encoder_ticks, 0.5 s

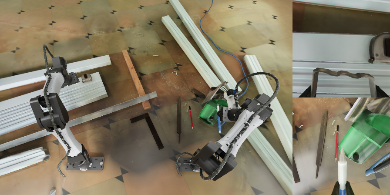R joints -47 68 73 -83 -30 -43, 200 -393 224, 48 22 -85, 5 -97 -22, 9. L joints 17 110 91 -41 -5 -8, 459 453 134, 46 22 -86, 44 -90 0, 74. Camera -156 -33 932, 53 1 -85, 1 -100 0
1510,2822,2874,1101,1706,1554,9,2239,3300,3089,1579,1994,1953,74

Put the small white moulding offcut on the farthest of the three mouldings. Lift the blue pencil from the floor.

1988,2769,2750,1479,1677,2222,0,2285,3481,3217,1665,1998,1957,33
